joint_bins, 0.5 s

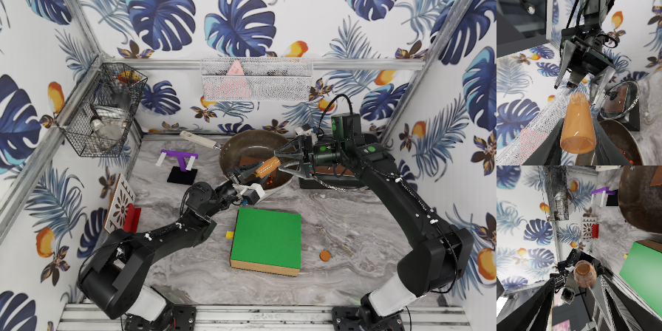R joints 19 93 92 -36 -62 54, 339 -40 350, 7 96 -28, 1 -29 -96, 64. L joints -29 85 40 62 25 45, 326 11 322, 50 -83 26, -42 -49 -77, 34. Camera -122 54 902, 62 0 -78, 0 -100 1

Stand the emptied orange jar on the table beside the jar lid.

135 129 125 138 134 135 177 128 128 128 128 128 128 0
